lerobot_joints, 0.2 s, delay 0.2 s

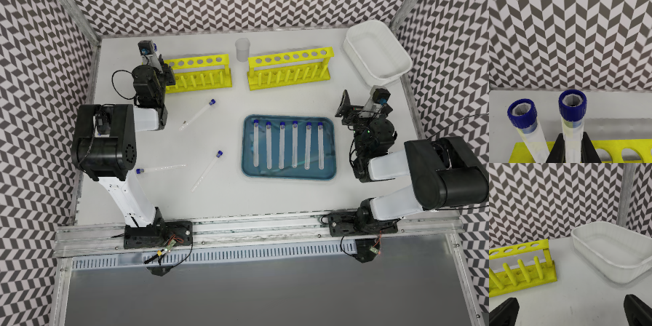R joints 3 91 10 76 10 5, 361 -319 139, 99 -13 -10, -14 -99 -7, 92. L joints -3 114 52 51 -5 -1, 534 293 129, 98 4 -20, 4 -100 0, 15. Camera -46 52 836, 30 -2 -95, -6 -100 0
{"right_j1.pos": 2.7, "right_j2.pos": 90.8, "right_j3.pos": 9.9, "right_j4.pos": 75.8, "right_j5.pos": 10.4, "right_j6.pos": 4.8, "right_grip.pos": 100, "left_j1.pos": -3.2, "left_j2.pos": 114.0, "left_j3.pos": 52.1, "left_j4.pos": 51.3, "left_j5.pos": -5.3, "left_j6.pos": -1.1, "left_grip.pos": 16}

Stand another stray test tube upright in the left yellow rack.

{"right_j1.pos": 2.7, "right_j2.pos": 90.8, "right_j3.pos": 9.9, "right_j4.pos": 75.8, "right_j5.pos": 10.4, "right_j6.pos": 4.8, "right_grip.pos": 100, "left_j1.pos": -3.0, "left_j2.pos": 116.7, "left_j3.pos": 52.3, "left_j4.pos": 54.2, "left_j5.pos": -4.6, "left_j6.pos": -1.1, "left_grip.pos": 0}
